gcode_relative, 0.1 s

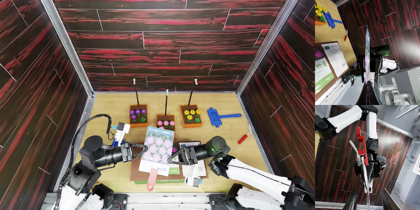R 101 8 309, -28 96 10, -32 -19 93, 38. L 138 104 337, 29 -95 -11, -34 -22 92, 2. Camera -116 53 914, 63 0 -78, 0 -100 0

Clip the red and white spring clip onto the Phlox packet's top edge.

T1 G91 G1 X0.0 Y0.0 Z0.0 A0.0 B0.0 C0.0 S33.3
T2 G91 G1 X0.0 Y0.0 Z0.0 A0.0 B0.0 C0.0 S0.0
